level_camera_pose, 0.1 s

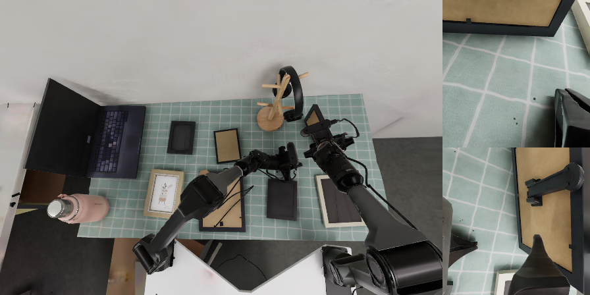R 296 732 209, 33 86 38, 88 -43 21, 47. L 235 882 168, 84 54 2, 10 -12 -99, 0. Camera 893, -9 96 27, 100 9 0
R574683302533586538588457521047 L559721292584554502510488401000

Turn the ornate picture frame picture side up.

R575686302535586538588456520046 L556718293585553499508486401000
